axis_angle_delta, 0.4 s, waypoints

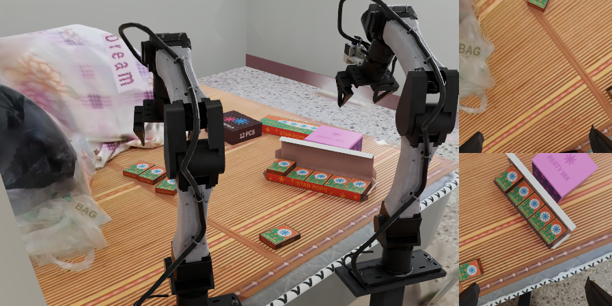R 278 -271 298, 47 1 -89, 1 -100 -1, 92. L 260 208 268, 38 -4 -92, -22 -98 -5, 92. Camera -914 468 783, 86 -30 -42, -33 -95 0

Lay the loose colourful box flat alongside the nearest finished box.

left position: -2.8 -12.3 -7.4; rotation: 0.26 0.26 -0.93 25.8
